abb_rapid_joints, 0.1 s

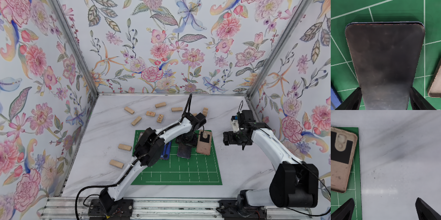R joints 0 81 57 -49 1 0, 299 -304 108, 30 -1 -95, 1 -100 1, 86. L joints -49 144 127 -74 1 -36, 317 -61 26, 0 0 -100, -23 -97 0, 71. Camera -140 57 897, 64 0 -77, 0 -100 0
T_ROB_R: MoveAbsJ [-0.2,80.6,57.2,-49.2,1.3,-0.5], vmax, fine, tool0;
T_ROB_R: g_MoveTo 86.0;
T_ROB_L: MoveAbsJ [-49.1,144.0,127.5,-73.7,0.8,-35.7], vmax, fine, tool0;
T_ROB_L: g_MoveTo 70.9;

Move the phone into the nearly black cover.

T_ROB_R: g_MoveTo 85.8;
T_ROB_L: MoveAbsJ [-48.9,142.9,128.9,-74.8,1.5,-36.2], vmax, fine, tool0;
T_ROB_L: g_MoveTo 67.5;
